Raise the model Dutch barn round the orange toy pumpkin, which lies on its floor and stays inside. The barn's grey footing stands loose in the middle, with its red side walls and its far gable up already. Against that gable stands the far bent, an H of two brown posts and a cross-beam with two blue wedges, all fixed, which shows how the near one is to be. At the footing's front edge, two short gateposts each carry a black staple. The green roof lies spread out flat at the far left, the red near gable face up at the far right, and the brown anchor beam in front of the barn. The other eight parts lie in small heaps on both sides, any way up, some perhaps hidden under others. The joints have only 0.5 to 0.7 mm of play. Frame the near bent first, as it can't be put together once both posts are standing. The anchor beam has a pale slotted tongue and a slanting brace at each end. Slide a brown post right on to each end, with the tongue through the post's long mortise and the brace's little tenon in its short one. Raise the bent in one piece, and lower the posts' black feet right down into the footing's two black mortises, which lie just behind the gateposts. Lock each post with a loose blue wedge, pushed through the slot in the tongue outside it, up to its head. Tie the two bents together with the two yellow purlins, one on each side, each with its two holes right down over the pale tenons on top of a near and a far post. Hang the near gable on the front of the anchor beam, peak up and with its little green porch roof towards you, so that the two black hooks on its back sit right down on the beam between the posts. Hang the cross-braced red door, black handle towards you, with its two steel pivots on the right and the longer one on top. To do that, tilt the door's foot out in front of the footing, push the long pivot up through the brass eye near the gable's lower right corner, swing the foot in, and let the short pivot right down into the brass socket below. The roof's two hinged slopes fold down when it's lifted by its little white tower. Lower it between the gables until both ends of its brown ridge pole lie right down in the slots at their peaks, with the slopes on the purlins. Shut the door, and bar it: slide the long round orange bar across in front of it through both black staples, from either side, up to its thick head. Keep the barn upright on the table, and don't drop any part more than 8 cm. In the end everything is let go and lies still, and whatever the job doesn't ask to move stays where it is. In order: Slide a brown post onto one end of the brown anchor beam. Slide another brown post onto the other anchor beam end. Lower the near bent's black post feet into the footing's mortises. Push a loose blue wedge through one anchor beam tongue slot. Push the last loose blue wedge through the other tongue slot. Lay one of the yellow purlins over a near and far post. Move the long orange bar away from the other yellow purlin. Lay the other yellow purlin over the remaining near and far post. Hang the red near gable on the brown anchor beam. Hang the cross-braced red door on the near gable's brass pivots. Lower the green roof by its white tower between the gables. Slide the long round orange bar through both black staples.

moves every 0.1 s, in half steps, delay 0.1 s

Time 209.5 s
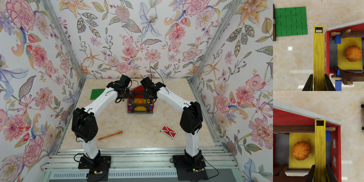C549 R523680393497587549600502502016 L475673387500587549600499502016

R503528497
R501520499
R501520499
R503520497
R503520497
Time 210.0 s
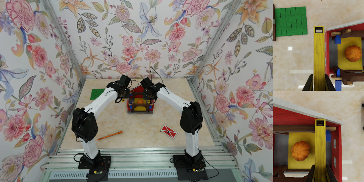C549 R523681393497587549600502502016 L475673387500587549600499502016

R503518497
R501514499
R501510499
R501506499
R501506499
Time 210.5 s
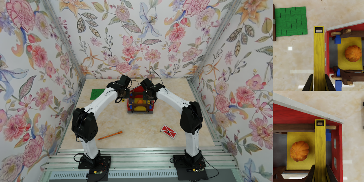C549 R524682392498587548600502502016 L475673387500587549600499502016

R501506499
R501506499
R501506499
R501506499
R501506499
R501506499
R501506499
R501506499
R501506499
R501506499
R501506499
R501506499
R501506499
R501506499
R499496501500500500505
R496488504
R496488504501500501514
R497488503501500501508
R499484501501500501509
R500470500
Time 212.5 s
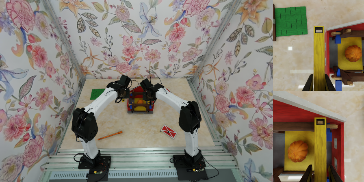C549 R524685393499589546600500502026 L475673387500587549600499502016

R500460494503500503500
R501452490
R503434484503500503500
R503414481
R498392482507500507500
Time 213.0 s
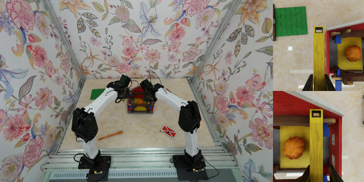C549 R525685391502590543600497502027 L475673387500587549600499502016

R493380478510498509500 L499500499
R508394488509496511500 L508502500499498501490
R524416497506496514500 L518502500
R543436518505492518500 L538502505
R554444536507488522500 L557502511
